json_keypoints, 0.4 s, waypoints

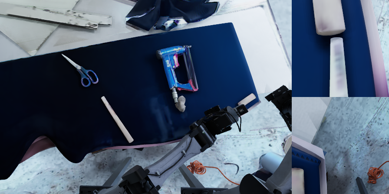R 385 -460 236, 18 -28 -94, -82 -57 1, 91. L 360 -300 118, 29 -62 -73, -89 -45 3, 15. Camera 304 3 931, 16 4 -99, 1 -100 -3
{"right": {"points": [363.0, -426.1, 348.8, 430.2, -428.2, 235.0, 339.0, -491.5, 236.4]}, "left": {"points": [325.2, -225.6, 206.3, 344.2, -307.5, 118.9, 375.7, -291.6, 117.9]}}

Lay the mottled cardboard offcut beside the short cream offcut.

{"right": {"points": [363.7, -425.7, 350.4, 431.5, -428.6, 236.7, 339.7, -492.2, 238.4]}, "left": {"points": [327.1, -223.2, 202.5, 353.2, -302.7, 115.9, 371.0, -293.7, 115.3]}}
